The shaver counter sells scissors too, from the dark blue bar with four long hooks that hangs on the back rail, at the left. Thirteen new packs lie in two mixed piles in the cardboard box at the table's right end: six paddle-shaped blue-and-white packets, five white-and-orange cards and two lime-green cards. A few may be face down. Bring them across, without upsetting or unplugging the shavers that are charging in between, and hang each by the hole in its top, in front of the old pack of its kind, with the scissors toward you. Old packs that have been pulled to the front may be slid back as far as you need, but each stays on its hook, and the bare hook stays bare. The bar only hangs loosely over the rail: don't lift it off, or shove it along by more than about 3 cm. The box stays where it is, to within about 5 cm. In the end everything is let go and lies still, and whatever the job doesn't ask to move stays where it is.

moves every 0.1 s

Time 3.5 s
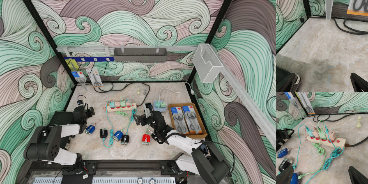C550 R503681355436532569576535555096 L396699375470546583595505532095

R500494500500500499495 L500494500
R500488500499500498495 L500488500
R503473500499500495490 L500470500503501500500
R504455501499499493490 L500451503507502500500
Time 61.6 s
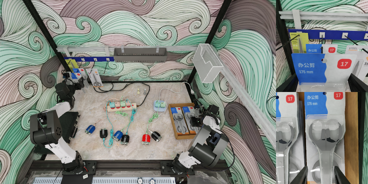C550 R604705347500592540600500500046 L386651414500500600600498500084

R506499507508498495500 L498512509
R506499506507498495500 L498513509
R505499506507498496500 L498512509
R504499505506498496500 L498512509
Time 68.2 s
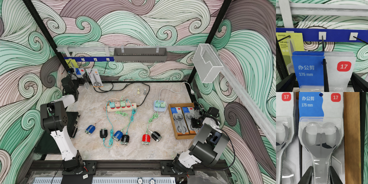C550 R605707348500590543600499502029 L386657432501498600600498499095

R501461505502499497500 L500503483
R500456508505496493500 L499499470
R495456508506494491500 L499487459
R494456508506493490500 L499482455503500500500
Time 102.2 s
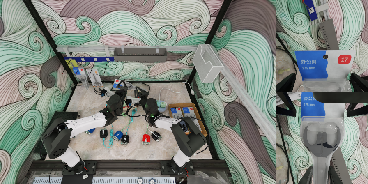C550 R498651385452486587529404501029 L474643385501498600532405497095

L500499504500499500500
L500500503
hold
hold
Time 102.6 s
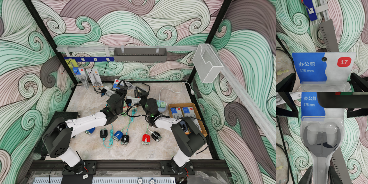C550 R498651385452486587529404501029 L474642386501497600531405497095

hold
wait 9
L500502500500499500495
L500501500500499500495
L500501500500500500490
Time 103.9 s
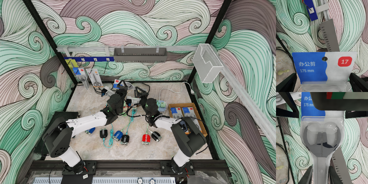C550 R498651386452487587529404501029 L475643386501498600532405498090

L500499499500500500490
L500498499500500500490
L500499499500500500490
L500499499500500500495
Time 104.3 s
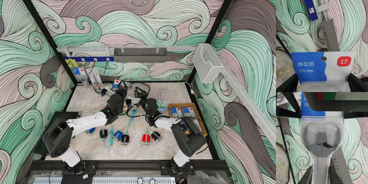C550 R497652386452487587528404502029 L475643386501498600532405498084

L500499499500500500495
L500498499500500500495
L500499499500500500505
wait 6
R501499500500500500518
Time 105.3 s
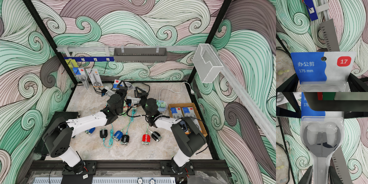C550 R497651385452487587529404502031 L475643386501498600532405498084

R501499499500500500518
R507501493500500500512 L497497503
R513504487 L495493507
R525507478495502500500 L488489513502501502500
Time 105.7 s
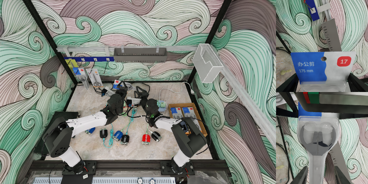C550 R499651384452486587529404501046 L474644387500499600534406500084

R534508473491503500500 L479486518502501506500
R530506479492503500500 L482487515502502505500
R532513485485504499500 L478485511502504510500
R534526489478505497500 L473482508503506514500
